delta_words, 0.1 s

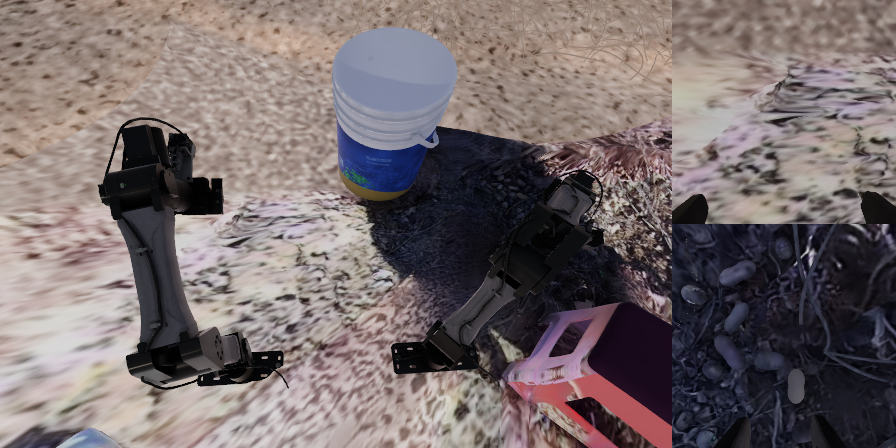R 523 898 426, 25 97 -8, -27 -1 -96, 37. L -290 642 420, -1 87 50, 100 -1 4, 92. Camera 931, -1 87 49, 100 1 0

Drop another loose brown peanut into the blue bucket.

R right 3 down 2 near 6 cw 1 tipright 1 open 1 L right 0
